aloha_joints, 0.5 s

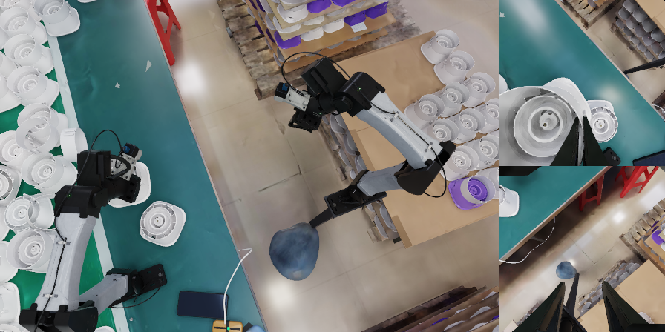R joints 27 78 89 -75 -10 -19, 254 -238 563, 32 35 -88, 75 -66 0, 53. L joints -24 74 73 -64 9 16, 259 254 505, 32 -32 -89, -67 -74 2, 7. Camera -83 36 1374, 29 -11 -95, -37 -93 0
[-0.426, 1.289, 1.274, -1.110, 0.160, 0.279, 0.08, 0.470, 1.360, 1.552, -1.302, -0.167, -0.332, 0.58]

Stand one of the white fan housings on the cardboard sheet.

[-0.639, 1.366, 1.336, -1.051, 0.130, 0.247, 0.00, 0.559, 1.406, 1.549, -1.254, -0.198, -0.375, 0.56]
